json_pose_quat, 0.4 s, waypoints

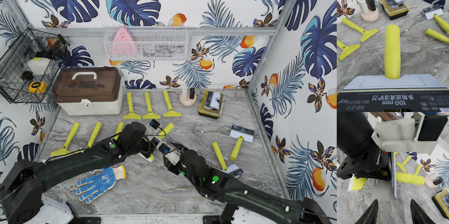R 237 -70 189, 77 52 -37, 64 -63 44, 50. L 298 -11 151, 55 -54 -64, -70 -72 0, 23. Camera -128 -61 883, 62 -1 -78, -1 -100 0
{"right": {"position": [0.237, -0.070, 0.189], "rotation": [0.029, -0.710, -0.428, -0.559], "gripper": 0.050}, "left": {"position": [0.298, -0.011, 0.151], "rotation": [0.160, 0.840, -0.342, 0.390], "gripper": 0.023}}

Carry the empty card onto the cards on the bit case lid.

{"right": {"position": [0.271, -0.048, 0.176], "rotation": [0.033, -0.707, -0.432, -0.559]}, "left": {"rotation": [0.160, 0.840, -0.341, 0.391], "gripper": 0.000}}
